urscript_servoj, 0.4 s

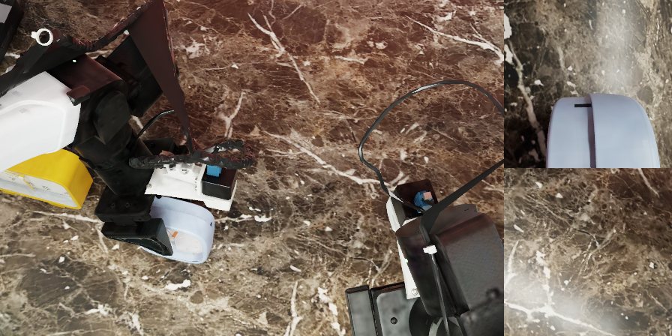R joints 38 73 64 -63 4 12, 218 -145 166, 29 14 -95, 44 -90 0, 95. L joints -21 105 70 -60 30 65, 251 117 67, -27 -45 -85, -95 -2 31, 71. Camera 124 -13 754, 30 8 -95, 25 -97 0
servoj([0.6566, 1.2684, 1.1141, -1.0971, 0.0699, 0.2070]) # right
rq_move(2) # right
servoj([-0.3603, 1.8353, 1.2150, -1.0459, 0.5275, 1.1343]) # left
rq_move(65) # left

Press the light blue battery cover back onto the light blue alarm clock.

rq_move(0) # right
servoj([-0.3623, 1.8222, 1.2215, -1.0087, 0.5305, 1.1327]) # left
rq_move(63) # left
